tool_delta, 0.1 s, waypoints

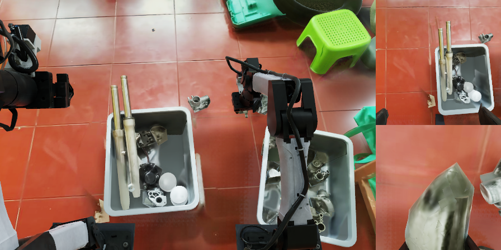R 212 946 520, -4 99 15, 99 2 14, 43. L -290 494 307, 1 87 49, 100 -2 1, 92. Camera 1056, 1 90 43, 100 -1 0

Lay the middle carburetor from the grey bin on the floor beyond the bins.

R537486536498505501457 L500500500500500500500
